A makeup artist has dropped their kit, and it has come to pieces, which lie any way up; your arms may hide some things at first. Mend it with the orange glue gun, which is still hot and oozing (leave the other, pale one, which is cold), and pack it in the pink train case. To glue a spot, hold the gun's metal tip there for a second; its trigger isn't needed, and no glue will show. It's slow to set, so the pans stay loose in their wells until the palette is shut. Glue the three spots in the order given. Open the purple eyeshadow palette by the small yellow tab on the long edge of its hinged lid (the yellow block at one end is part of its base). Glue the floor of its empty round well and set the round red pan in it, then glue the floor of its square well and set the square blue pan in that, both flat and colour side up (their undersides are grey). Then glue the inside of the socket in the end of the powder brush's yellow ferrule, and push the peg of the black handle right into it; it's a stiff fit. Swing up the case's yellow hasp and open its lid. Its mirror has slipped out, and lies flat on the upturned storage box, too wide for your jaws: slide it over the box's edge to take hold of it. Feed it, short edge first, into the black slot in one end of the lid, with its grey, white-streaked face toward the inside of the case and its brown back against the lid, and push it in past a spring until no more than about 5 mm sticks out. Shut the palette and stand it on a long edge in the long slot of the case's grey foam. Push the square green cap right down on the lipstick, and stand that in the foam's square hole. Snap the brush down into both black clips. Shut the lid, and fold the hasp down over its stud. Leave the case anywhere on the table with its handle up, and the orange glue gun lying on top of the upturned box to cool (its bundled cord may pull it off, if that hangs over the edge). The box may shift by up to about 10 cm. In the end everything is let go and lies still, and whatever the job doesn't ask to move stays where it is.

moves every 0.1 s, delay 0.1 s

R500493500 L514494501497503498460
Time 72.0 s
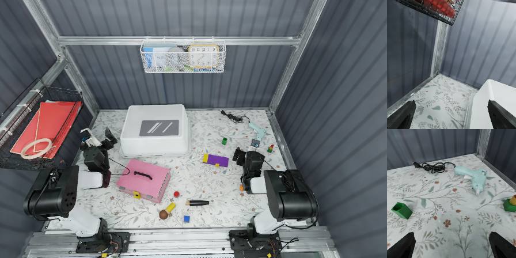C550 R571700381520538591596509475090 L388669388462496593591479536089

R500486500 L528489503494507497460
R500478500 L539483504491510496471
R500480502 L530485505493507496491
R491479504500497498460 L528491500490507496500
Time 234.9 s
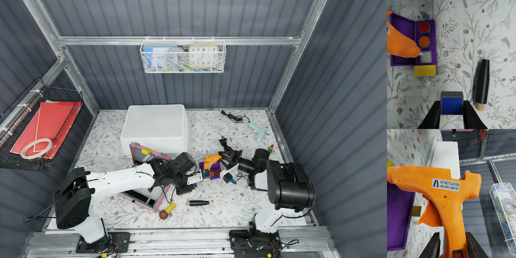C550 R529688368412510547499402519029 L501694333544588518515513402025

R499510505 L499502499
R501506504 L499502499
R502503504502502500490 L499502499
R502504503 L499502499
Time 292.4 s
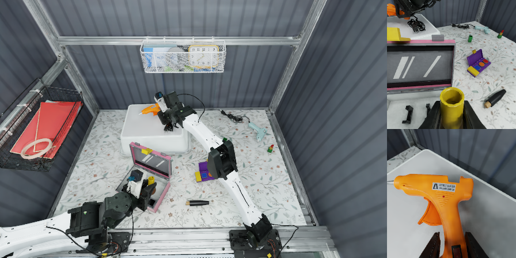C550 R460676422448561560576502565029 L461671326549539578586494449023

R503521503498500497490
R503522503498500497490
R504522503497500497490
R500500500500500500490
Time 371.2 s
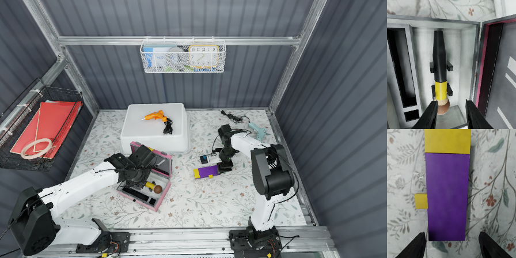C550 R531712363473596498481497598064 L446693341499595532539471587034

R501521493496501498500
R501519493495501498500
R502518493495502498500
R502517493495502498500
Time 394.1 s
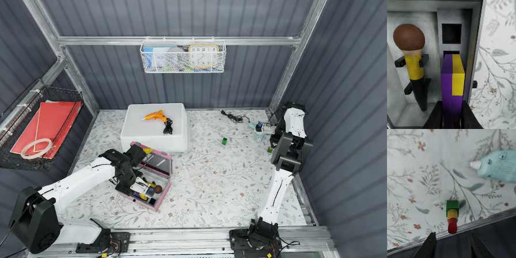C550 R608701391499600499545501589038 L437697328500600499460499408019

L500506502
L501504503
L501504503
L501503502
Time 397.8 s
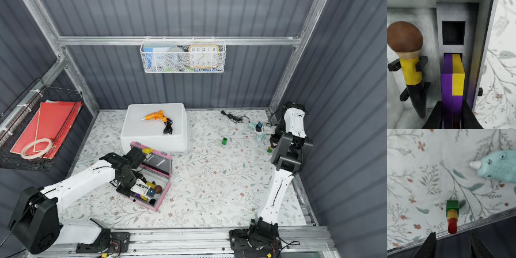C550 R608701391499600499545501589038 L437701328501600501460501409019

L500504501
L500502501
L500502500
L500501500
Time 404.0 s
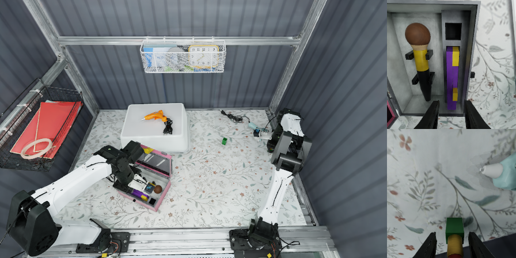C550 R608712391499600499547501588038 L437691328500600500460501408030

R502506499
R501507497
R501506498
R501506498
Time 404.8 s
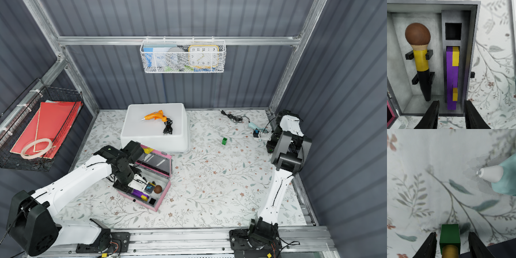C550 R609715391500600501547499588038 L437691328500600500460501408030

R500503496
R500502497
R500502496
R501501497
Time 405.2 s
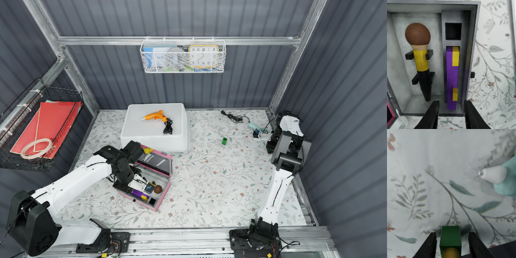C550 R608716391500600500548500588038 L437691328500600500460501408030

R501500498
R501498500
R501498500
R501498500
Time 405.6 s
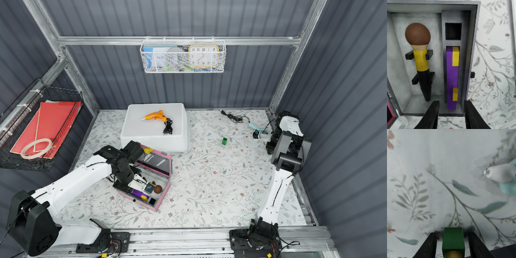C550 R609716390500600499548500588038 L437691328500600500460501408030

R500498500
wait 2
R500498500
R500498500
R500498500
R500498501
R500498501
R500497501501500500494
R500497501501500500494
R501498501501500500488
R500498501500500500488
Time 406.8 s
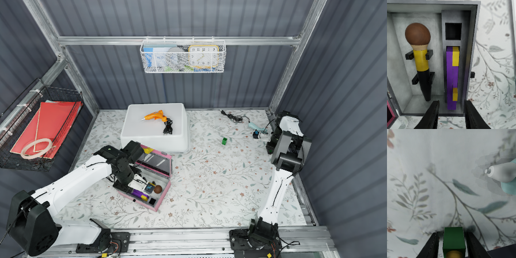C550 R609716390501600499548500588029 L437691328500600500460501408030

R500500500500500500488
R499500500500500500488
R500500500500500500489
R500500500500500500494
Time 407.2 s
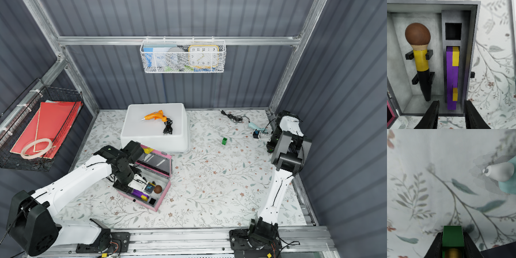C550 R609716390501600500548500588021 L437691328500600500460501408030

R500500500500500500494
R500500500500500500494
R500500500500500500504
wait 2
R500487500 L489495491501497500500
R500473500 L478490482501494500500
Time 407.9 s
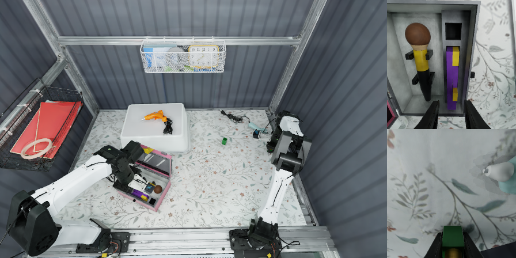C550 R609716390501600499548500588021 L437691328501600501460501408030

R500467500 L474489478500492500500
R496458502 L469493468498491501500
R491455500500501501500 L468499462495490502500
R488459498498502501500 L470502462494491502500
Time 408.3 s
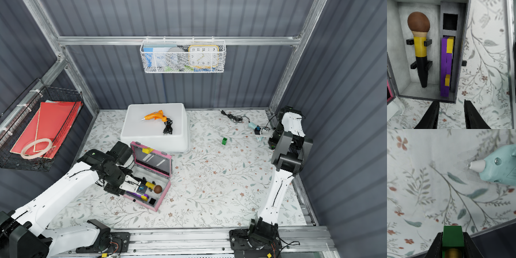C550 R609706392501600501549498587021 L429686323503600507468507405030

R473471499498504501500 L479502472494494502500
R459485499497506502500 L489505482494497502500
R450494500497508502500 L495508488494499502500
R461498500497507502500 L496508491495500502500
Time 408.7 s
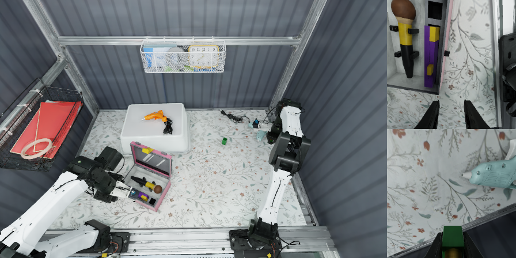C550 R600698393501600501552498585021 L425684319503600506473507404030

R464499499498508502500 L496508491495500502500
R464498499499510501500 L497508492495500502500
R458497499499511501500 L497506493496500501500
R465496501501509501500 L498504496
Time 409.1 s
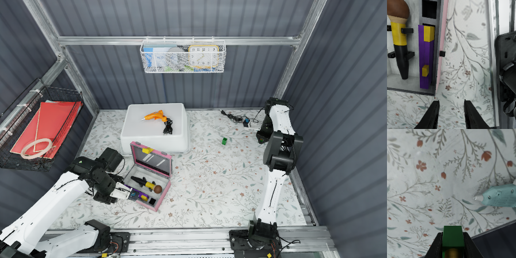C550 R589698393501600499558501581021 L424686317501600503473503404030

R462496501501509501500 L499501498
R462497498501510501500
R457497499501511501500
R465498500502509501500
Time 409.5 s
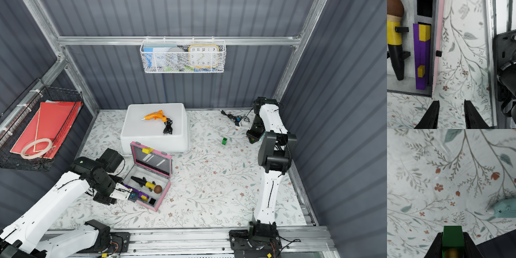C550 R577697392501600498564501577021 L424686316501600502473502404030

R464498499502509501500
R463498496502510501500
R458498494501511501500
R465497497502509501500
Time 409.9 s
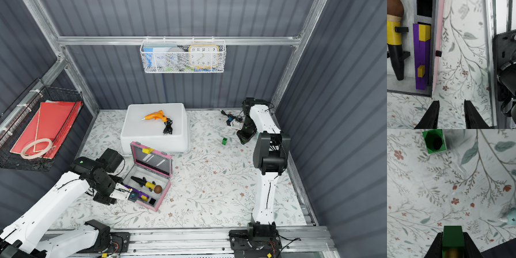C550 R565697390501600498569500572021 L424686316501600502473502404030

R464498495502509502500
R464499492502511502500
R459499489501512502500
R465498494502509502500
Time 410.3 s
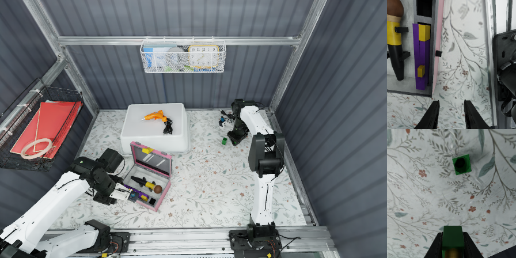C550 R554696387502600498575500566021 L424686316501600502473502404030

R464498492502510502500
R464499488501511502500
R460499484501512502500
R466499489501509502500
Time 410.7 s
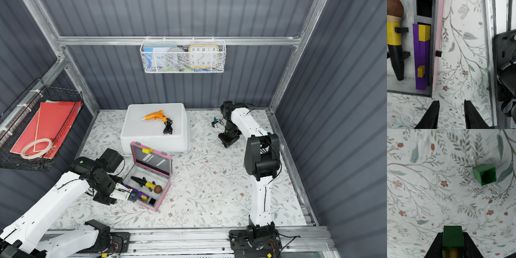C550 R543696383502600499580499560021 L424686316501600502473502404030

R466499487501510502500
R466500485501511502500
R462500479501512502500
R468499484502510502500
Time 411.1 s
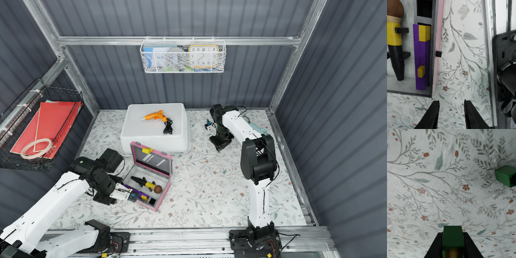C550 R533696377502600498584499554021 L424686316501600502473502404030

R468499483502510502500
R469500482502512502500
R466501476501513501500
R472500482501510501500
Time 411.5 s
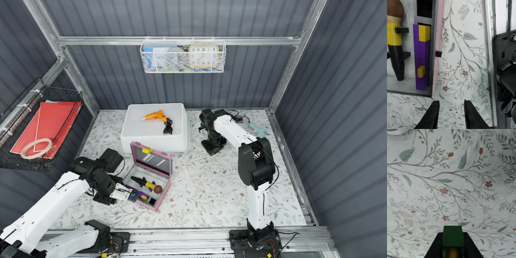C550 R523696370502600499589499546021 L424686316501600502473502404030

R472500480501510502500
R473501478501512502500
R470502471501513501500
R474501478501510502500
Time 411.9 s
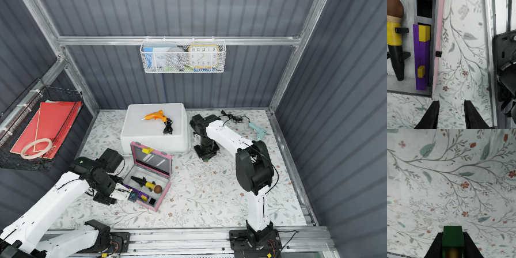C550 R515696362502600499592499538021 L424686316501600502473502404030

R474501476501510502500
R476502475501512502500
R474503469501514501500
R478502475501510501500
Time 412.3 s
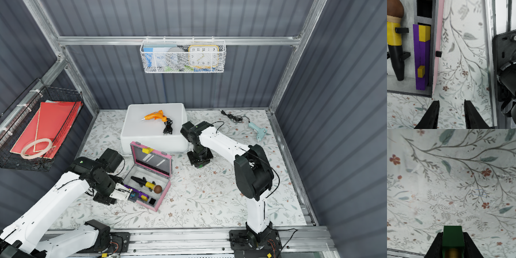C550 R508696352502600498595499530021 L424686316501600502473502404030

R479502474501511501500
R481503472501513501500
R480503465501514501500
R482502472501511501500
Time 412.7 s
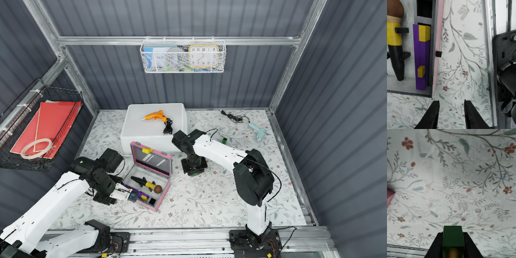C550 R502696342502600498598498522021 L424686316501600502473502404030

R484503472501512502500
R486505471501513501500
R487507463501514501500
R487504471501511501500
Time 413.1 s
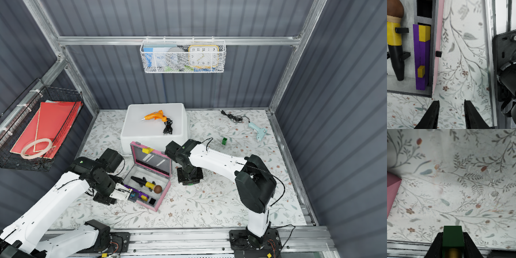C550 R498697331502600498599498513021 L424686316501600502473502404030

R488513475501511501500
R490522478501511501500
R492529476501511501500
R491521482501508501500
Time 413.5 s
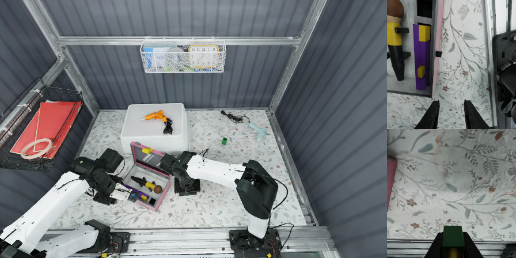C550 R496703321504600497600496504021 L424686316501600502473502404030

R490518494502506503500
R490517503502504504500
R494521503502502502500
R495521502
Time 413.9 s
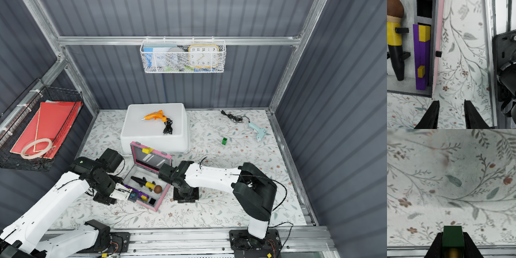C550 R495707318502600498600498500021 L424686316501600502473502404030

R495520502
R496517502
R498517502
R499518502
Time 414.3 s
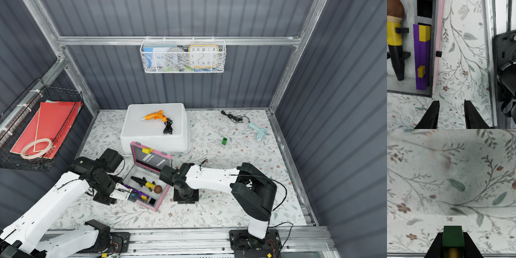C550 R494710319499600500600501499021 L424686316501600502473502404030

R500519501
R500519501
R500518501
R500516501
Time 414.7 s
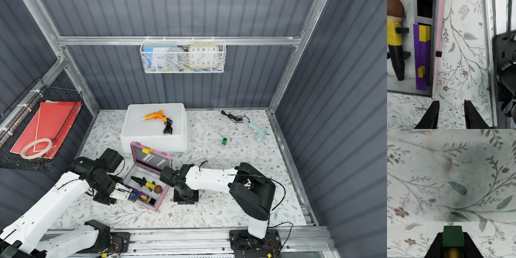C550 R494712319499600500600501499021 L424686316501600502473502404030

R500515501
R500513501
R501513500
R501512500
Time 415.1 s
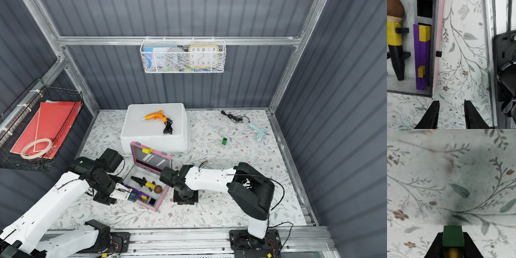C550 R493713319499600500600501499021 L424686316501600502473502404030

R502512500499500497500
R502510500
R501505500
hold
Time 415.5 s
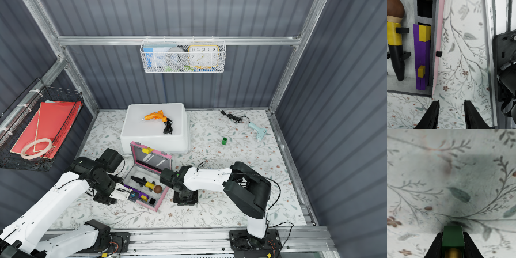C550 R494716319501600499600499499021 L424686316501600502473502404030

hold
hold
R500500501500500500514
R500500501500500500512
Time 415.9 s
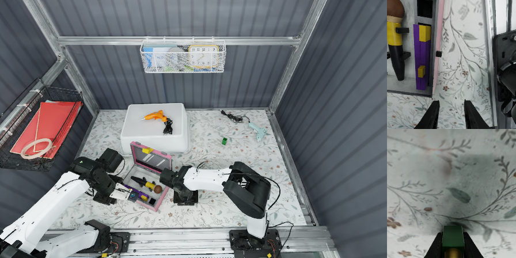C550 R494716319501600499600499499028 L424686316501600502473502404030

R500500501500500500508
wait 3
R500489500
R500477500
R499466500
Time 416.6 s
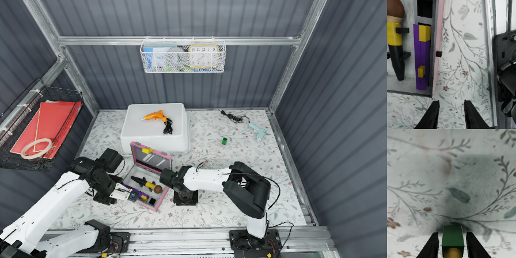C550 R494715319502600498600498499033 L424686316501600502473502404030

R498458501
R500465500
R503475499
R505486498
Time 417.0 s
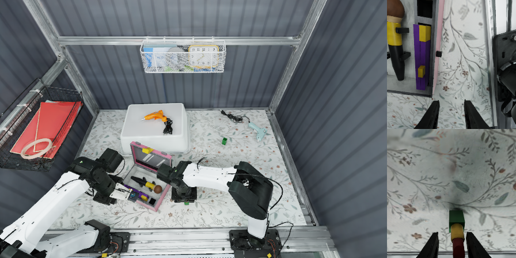C550 R493707320501600499600499499033 L424686316501600502473502404030

R504490498
R501490499
R500490500
R500490501
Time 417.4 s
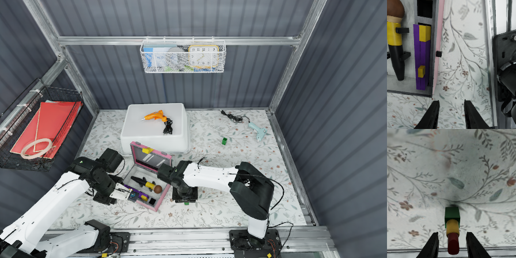C550 R494707319503600498600497499033 L424686316501600502473502404030

R499492501
R498495501
R498498500
hold
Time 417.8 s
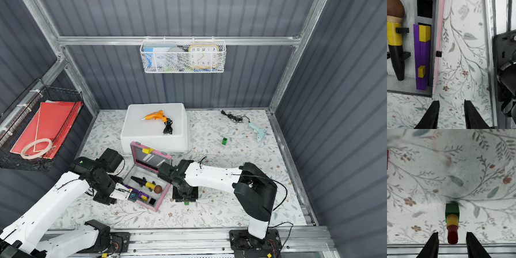C550 R494705319501600499600499499033 L424686316501600502473502404030

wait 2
R500492500
R500483500
R500472513502502501505
R502464524503504501505
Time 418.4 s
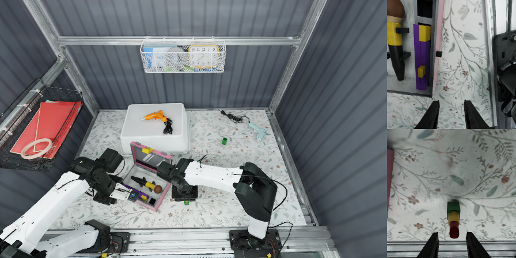C550 R493701320500600499600500499034 L424686316501600502473502404030

R506475536505506500500
R511489543506506499500
R515503543505505497500
R511508531503503497500
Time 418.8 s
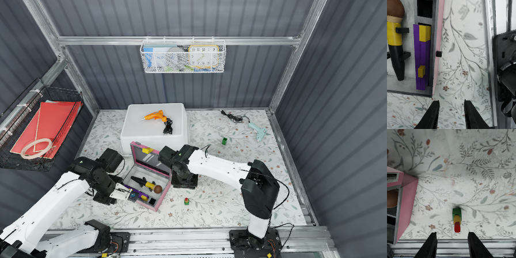C550 R494693334497600506599504490037 L424686316501600502473502404030

R509510533504503497500
R509511536505503498500
R510511545506504499500
R507509538505503499500
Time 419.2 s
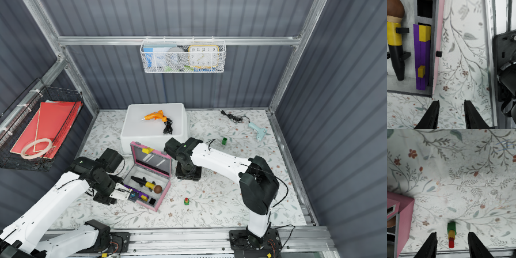C550 R498693342499600509599503485037 L424686316501600502473502404030

R507509538506503499500
R510510539506503498500
R513510544506504498500
R512510537505504498500
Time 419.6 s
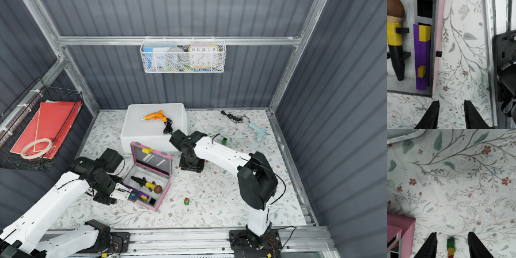C550 R502694353499599514598504479037 L424686316501600502473502404030

R513510536505503498500
R515510537506503498500
R519510543506504498500
R516510536505504498500
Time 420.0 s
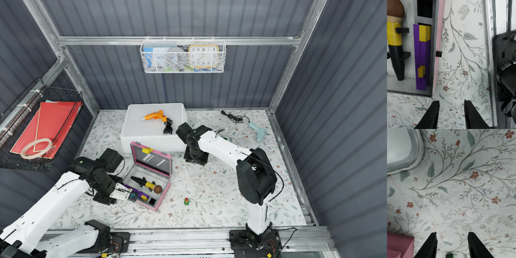C550 R507695363501598519596504474037 L424686316501600502473502404030

R517510535505503497500
R519510535506503497500
R523511540506504497500
R520510534505504497500
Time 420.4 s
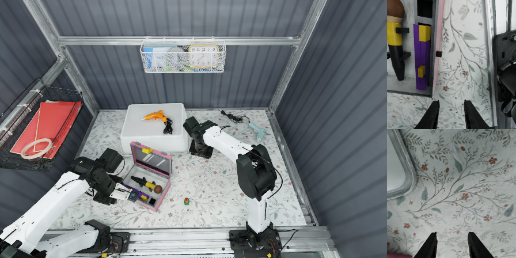C550 R514695373504597523595503469037 L424686316501600502473502404030

R521510534505504497500
R523510533505504496500
R528510537506505496500
R524510531505504496500
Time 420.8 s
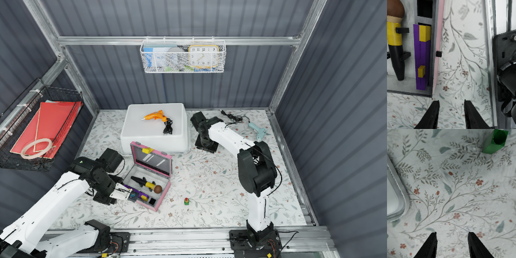C550 R521696381508596527593503463037 L424686316501600502473502404030

R525510530505504496500
R526510531505503496500
R530510534505504496500
R527510530504504496500
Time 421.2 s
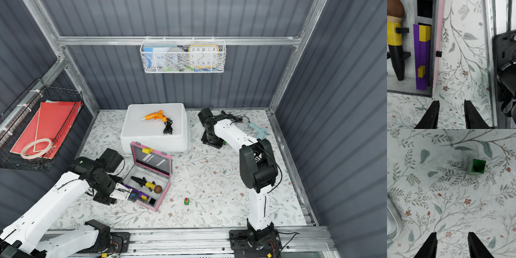C550 R530696389512595530591502458037 L424686316501600502473502404030

R524510525503503496500
R519509521503502497500
R518510519503502497500
R517510518503502497500
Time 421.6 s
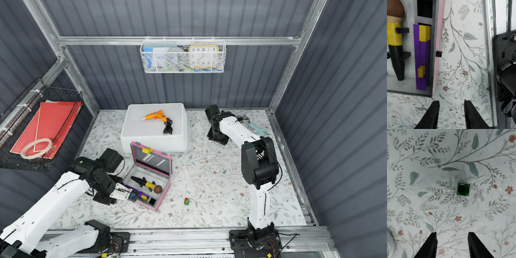C550 R537697394515593532589501454037 L424686316501600502473502404030

R515510517502502497500
R512510515502501497500
R510509514502501498500
R510510513502501498500
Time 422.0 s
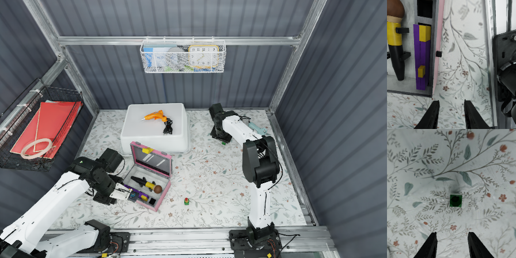C550 R541697396517593533588501453037 L424686316501600502473502404030

R510510513502501498500
R510510513501501498500
R508510512
R505510510
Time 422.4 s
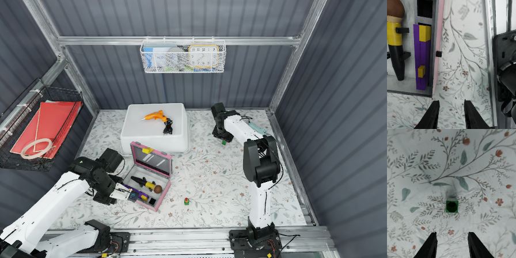C550 R543697398518592534587501451037 L424686316501600502473502404030

R504510508
R503511507
R503510507
R503510507
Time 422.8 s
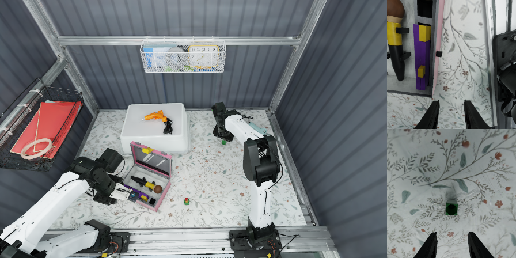C550 R543697399518592534587500452037 L424686316501600502473502404030

R502509506
R501505504
R500501503
R500499502
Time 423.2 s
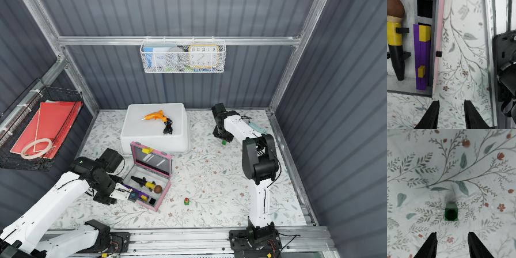C550 R544700400519592534588499452037 L424686316501600502473502404030

hold
hold
hold
R502509502501502500500
R503517504501504500500
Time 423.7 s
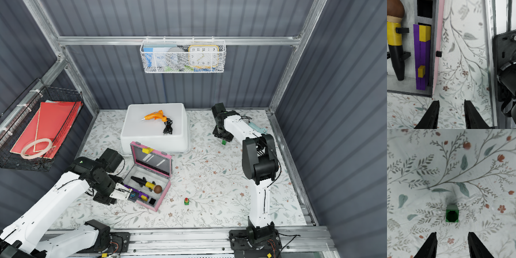C550 R544699401519592535588500452037 L424686316501600502473502404030

R503518503501504500500
R503523500499504499500
R503523499499504500500
R503521499499503500500
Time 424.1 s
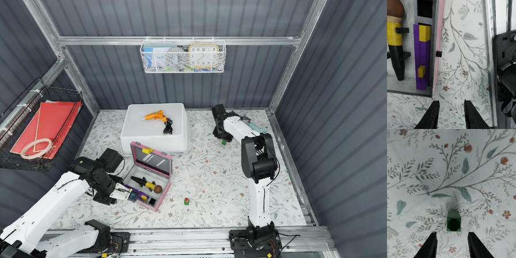C550 R545703403521591536587500450037 L424686316501600502473502404030

R503519498499503500500
R503517498
R502517497
R502516497
